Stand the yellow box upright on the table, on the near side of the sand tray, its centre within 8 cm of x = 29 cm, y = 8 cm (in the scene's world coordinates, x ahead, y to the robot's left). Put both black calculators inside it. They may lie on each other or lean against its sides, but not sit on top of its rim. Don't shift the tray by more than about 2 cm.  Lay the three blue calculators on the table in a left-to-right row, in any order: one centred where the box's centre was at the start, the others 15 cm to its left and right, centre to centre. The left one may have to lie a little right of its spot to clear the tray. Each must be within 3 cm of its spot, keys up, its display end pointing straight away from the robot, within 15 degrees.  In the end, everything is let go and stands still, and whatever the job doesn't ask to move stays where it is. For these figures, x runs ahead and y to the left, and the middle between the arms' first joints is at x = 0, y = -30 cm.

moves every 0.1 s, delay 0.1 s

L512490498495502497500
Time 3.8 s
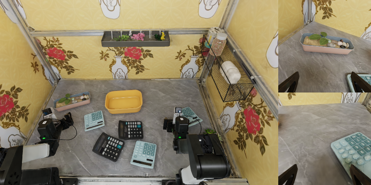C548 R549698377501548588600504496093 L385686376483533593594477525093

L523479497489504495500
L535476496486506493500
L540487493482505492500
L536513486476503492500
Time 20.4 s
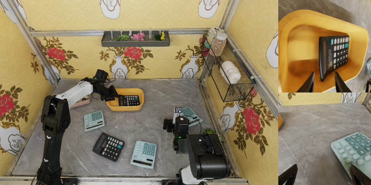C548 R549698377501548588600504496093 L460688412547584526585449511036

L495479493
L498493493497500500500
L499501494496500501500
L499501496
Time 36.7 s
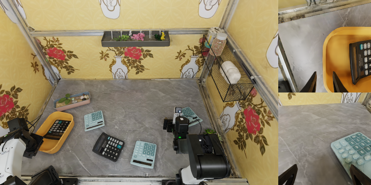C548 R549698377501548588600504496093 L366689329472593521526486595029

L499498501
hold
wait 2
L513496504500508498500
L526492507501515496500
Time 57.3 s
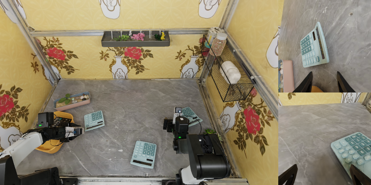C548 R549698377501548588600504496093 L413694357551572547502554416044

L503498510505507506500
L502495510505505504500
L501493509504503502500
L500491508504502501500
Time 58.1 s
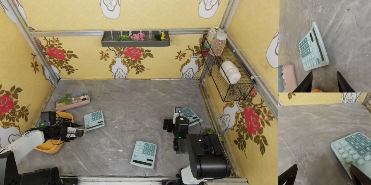C548 R549698377501548588600504496093 L414695359550573547494557418044

L501497502
hold
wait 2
L505510501500499499500
L509520502
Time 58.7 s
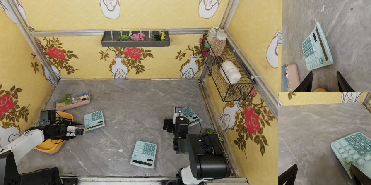C548 R549698377501548588600504496093 L414694360550572548493558419044

L511527505
L510530506498496500500
L507522512500496501500
L506517514501495501500
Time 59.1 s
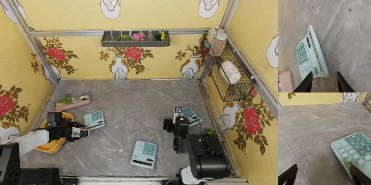C548 R549698377501548588600504496093 L419702361552572545492557418044

L503515510502495500500
L501515504501495500500
L499513498500496500500
L498511494500496500500
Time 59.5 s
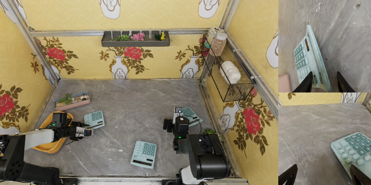C548 R549698377501548588600504496093 L421705364551572547493558419044

L497508495499497501472
L497507495499497501472
L495499499499497501470
L493498496495497501481
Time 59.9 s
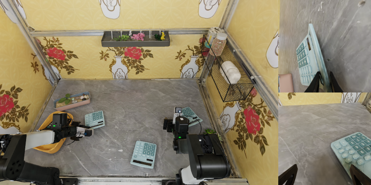C548 R549698377501548588600504496093 L421704366552568552494564423017

L490493496492497501484
L489497490487497501488
L488500486483497501492
L487496489484497501493
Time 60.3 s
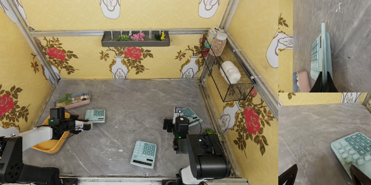C548 R549698377501548588600504496093 L420694372552565555494567426008

L487490496486497501493
L488485503489498501493
L492478501492498501493
L495471500495499500494
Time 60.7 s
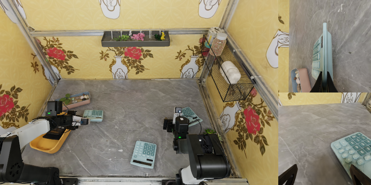C548 R549698377501548588600504496093 L418689374551571549494560420008

L496479496497499500494
L496487494
L496493495
L496494497
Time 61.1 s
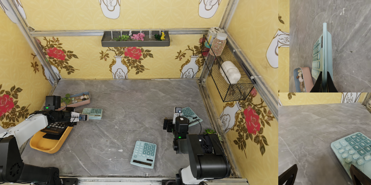C548 R549698377501548588600504496093 L418685373551573546494556418008

L496493500
L496492501503498500494
L497492501503499500494
L498495501
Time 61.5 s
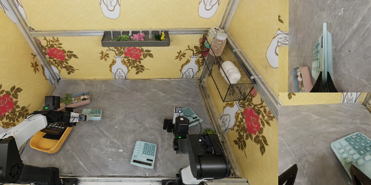C548 R549698377501548588600504496093 L417684373550572547494557418007

hold
hold
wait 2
L502485501500494500494
L503469502501489501494
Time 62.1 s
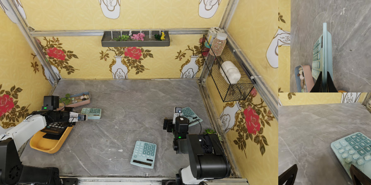C548 R549698377501548588600504496093 L416683373550572548495557418007

L505460505502481501494
L507459506503477501494
L506473506501472501494
L503485506499469501494
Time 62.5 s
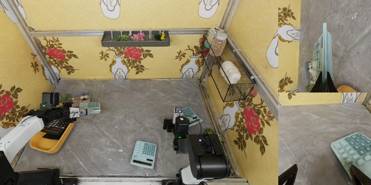C548 R549698377501548588600504496093 L420670374541570559506562422007

L500491509500467501494
L498490511502466501494
L498489513505465501494
L498488515507465501494
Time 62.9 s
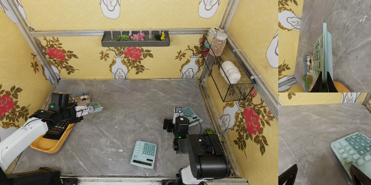C548 R549698377501548588600504496093 L424670373523573564524560424007

L498490516508465501494
L498493518508464501494
L498497518508464501494
L498498516509464501494
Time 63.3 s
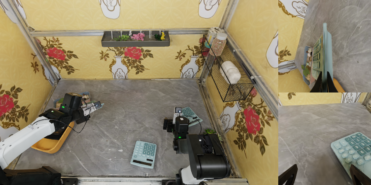C548 R549698377501548588600504496093 L428670375504572570541562433007

L498500514509464502494
L497502512509464503494
L497504510509465503494
L496506508509465504494
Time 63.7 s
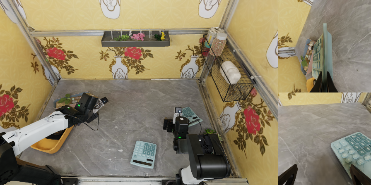C548 R549698377501548588600504496093 L431673379483569570557565449007

L495508506509465504494
L495510505509466505494
L494513502509466506494
L494514500509467507494
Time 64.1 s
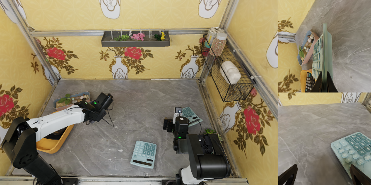C548 R549698377501548588600504496093 L435678381464568564569566469007

L494516499508467508494
L493518498508468509494
L491521496508469510494
L488525493507471512494
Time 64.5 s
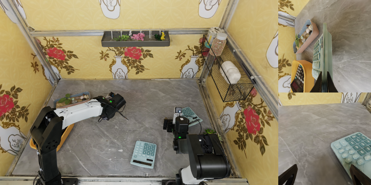C548 R549698377501548588600504496093 L438686384447567552575565494007

L486523491505480512494
L485519491504488512494
L485513491503495512494
L488514493502498511494
